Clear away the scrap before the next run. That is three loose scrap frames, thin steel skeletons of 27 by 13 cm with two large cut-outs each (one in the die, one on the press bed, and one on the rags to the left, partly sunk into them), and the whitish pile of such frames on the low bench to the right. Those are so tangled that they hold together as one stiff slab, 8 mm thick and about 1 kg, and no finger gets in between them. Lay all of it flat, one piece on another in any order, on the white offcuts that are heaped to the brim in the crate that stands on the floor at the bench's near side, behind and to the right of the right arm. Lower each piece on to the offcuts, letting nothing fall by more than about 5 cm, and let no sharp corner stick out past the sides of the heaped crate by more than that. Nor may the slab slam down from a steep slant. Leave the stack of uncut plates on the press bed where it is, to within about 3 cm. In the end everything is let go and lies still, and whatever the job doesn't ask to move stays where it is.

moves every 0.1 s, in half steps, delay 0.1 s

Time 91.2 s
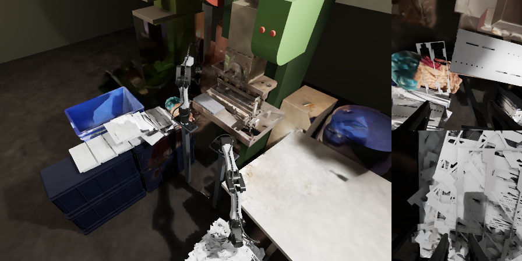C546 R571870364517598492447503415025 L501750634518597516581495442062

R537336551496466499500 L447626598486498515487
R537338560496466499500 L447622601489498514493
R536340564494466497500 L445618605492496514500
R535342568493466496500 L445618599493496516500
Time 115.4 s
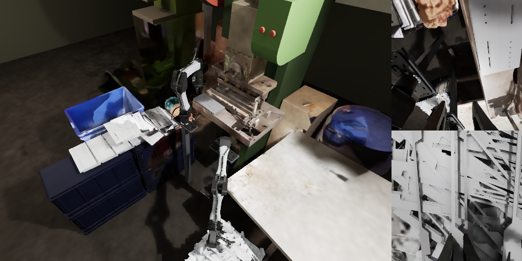C546 R546889365530595487442507419013 L511745594504600494591498540034

R504506507
hold
R501496496
R500496497
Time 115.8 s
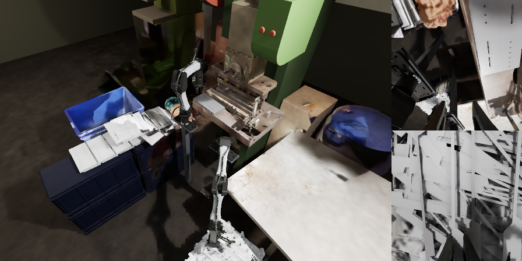C546 R546891366530595489442509419013 L511745594504600494591498540034

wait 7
R500498497500500500520
R501498499500500500520
R500498497500500500516
R500498497
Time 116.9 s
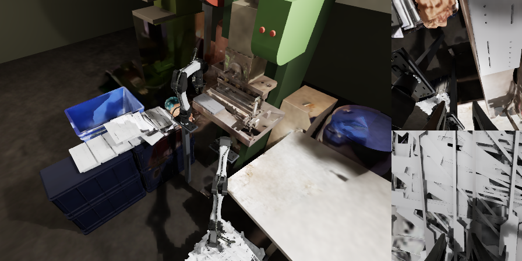C546 R547891367530595489442509419031 L511745594504600494591498540034

R498498496
R498498496
R498490487496500502500
R497484480494500500500
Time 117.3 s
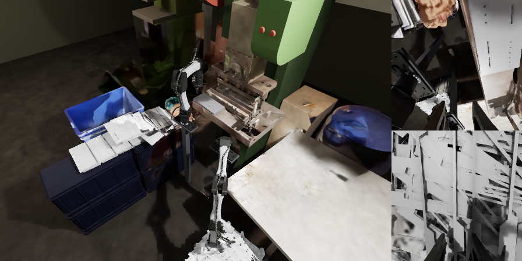C546 R547890367530595489442509419032 L511745594504600494591498540034

R496472469492500500500
R491456454487500502500
R490436444487500502500
R488414431484500502500
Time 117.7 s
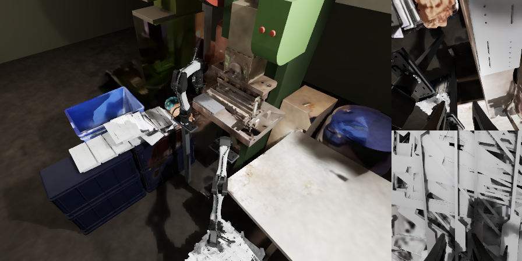C546 R547890367530595490442509419032 L511745594504600494591498540034

R488394431483500503500
R490386441484500502500
R493394455486500503500
R493406461484500502500
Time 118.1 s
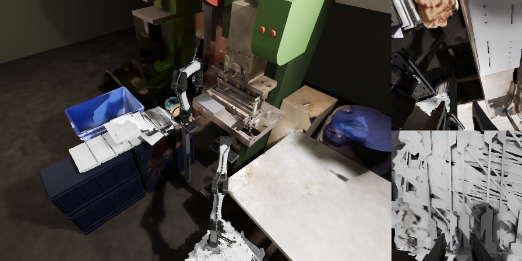C546 R546878363529595488442508419032 L511745594504600494591498540034

R495436470487500502500
R495462476490500502500
R495476476492500500500
R497480480493500502500
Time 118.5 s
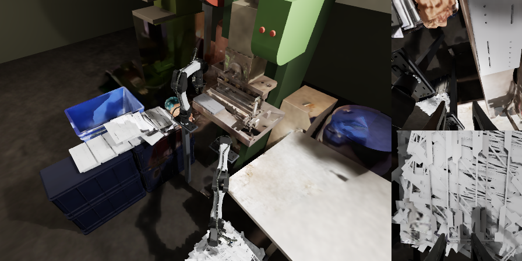C546 R546870361529595485442505419032 L511745594504600494591498540034

R497480480493500502500
R497480480493500502500
R498480482494500500500
R498482482494500500500
R497486486
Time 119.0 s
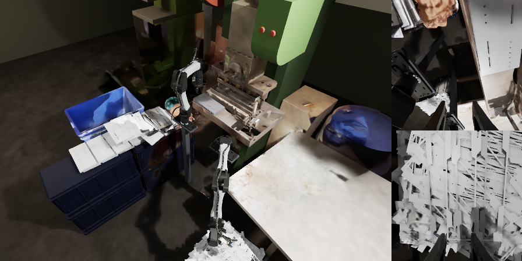C546 R545870360529594484442504419032 L511745594504600494591498540034

R498492490
hold
hold
R500502503
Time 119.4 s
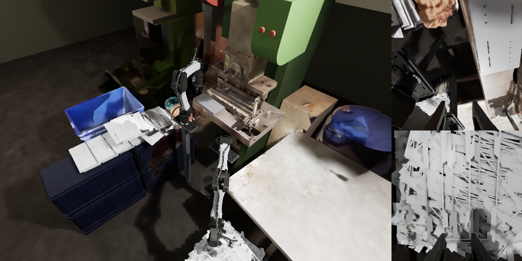C546 R545868358528594482442502419032 L511745594504600494591498540034

R500502503
R502502504
R500502503
R500502503
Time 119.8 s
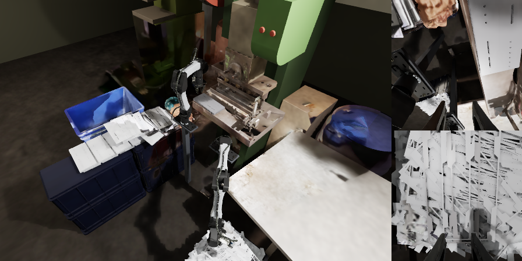C546 R545868358528594482442502419032 L511745594504600494591498540034

R500502503
R500502503
R500502503
hold
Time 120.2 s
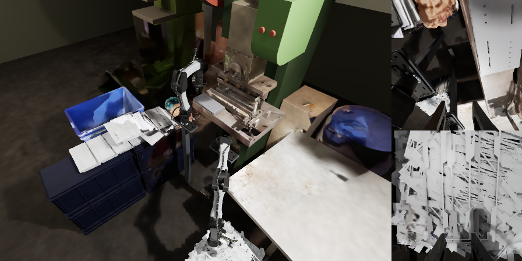C546 R545868358528594482442502419032 L511745594504600494591498540034

R500502503
hold
hold
hold
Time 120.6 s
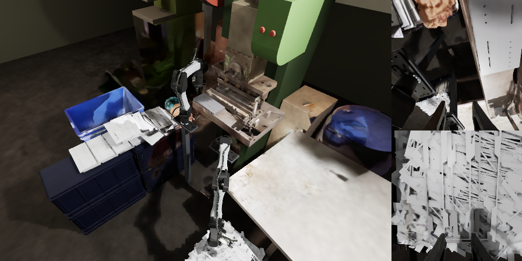C546 R545868358528594483442502419032 L511745594504600494591498540034

done
